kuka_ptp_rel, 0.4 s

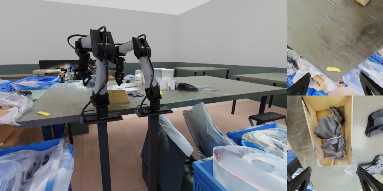R joints 23 111 100 -77 -4 -57, 341 -6 144, 1 8 -100, 98 -18 -1, 85. L joints 19 70 65 -64 -4 79, 250 261 191, 33 20 -92, -79 -47 -38, 89. Camera -816 211 344, 91 -33 -25, -34 -94 0

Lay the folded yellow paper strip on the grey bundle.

R: PTP_REL {A1 -7.87, A2 -3.41, A3 0.62, A4 -4.16, A5 -0.24, A6 -2.08}
R: GRIP(91.1)
L: PTP_REL {A1 4.91, A2 3.00, A3 0.60, A4 0.82, A5 0.17, A6 -5.73}
L: GRIP(84.4)
